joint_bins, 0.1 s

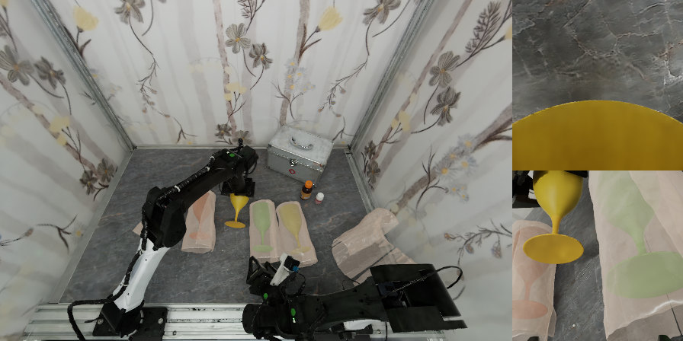R joints 93 74 18 5 66 100, 141 -78 93, 90 28 -33, -5 -70 -72, 64. L joints -38 141 132 -71 1 -31, 406 -6 74, 11 -9 -99, -13 -99 8, 79. Camera -55 -62 797, 63 -1 -78, -1 -100 0

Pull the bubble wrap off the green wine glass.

128 128 127 130 128 127 173 131 117 124 131 120 132 175
